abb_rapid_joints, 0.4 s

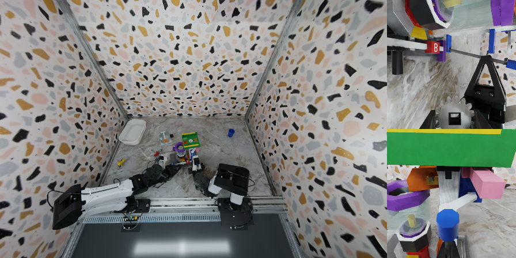R joints 69 101 17 80 56 5, 246 -60 134, 98 21 -3, 21 -98 -2, 5. L joints -59 58 20 9 -4 -83, 173 38 130, 52 -71 -47, 13 -48 87, 40. Camera -138 -48 898, 64 -2 -77, -1 -100 1
T_ROB_R: MoveAbsJ [68.6,100.8,16.8,79.5,56.3,5.1], vmax, fine, tool0;
T_ROB_R: g_MoveTo 5.1;
T_ROB_L: MoveAbsJ [-58.7,57.8,19.8,8.8,-4.4,-82.8], vmax, fine, tool0;
T_ROB_L: g_MoveTo 39.8;

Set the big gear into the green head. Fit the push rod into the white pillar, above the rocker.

T_ROB_R: MoveAbsJ [68.5,101.8,17.2,80.2,55.6,4.9], vmax, fine, tool0;
T_ROB_R: g_MoveTo 0.0;
T_ROB_L: g_MoveTo 0.0;
